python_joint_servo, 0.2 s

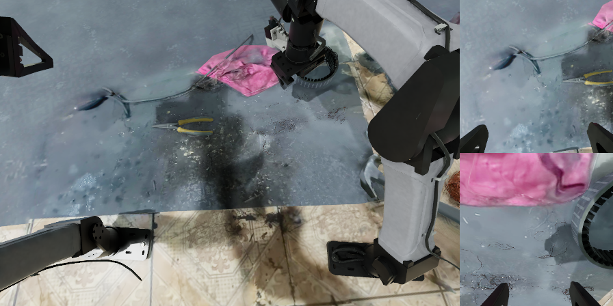R joints 26 134 128 -81 8 -9, 427 -126 87, 9 -10 -99, 56 -82 14, 57. L joints 12 76 99 -85 7 11, 271 349 303, 48 -1 -88, -2 -100 0, 92. Camera 52 1 539, 33 5 -94, 6 -100 -3
right.servo_j([0.453, 2.340, 2.234, -1.415, 0.143, -0.158])
right.gripper.move(0.057)
left.servo_j([0.203, 1.318, 1.724, -1.475, 0.117, 0.200])
left.gripper.move(0.092)

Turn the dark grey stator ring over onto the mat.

right.servo_j([0.441, 2.355, 2.258, -1.418, 0.146, -0.170])
right.gripper.move(0.056)
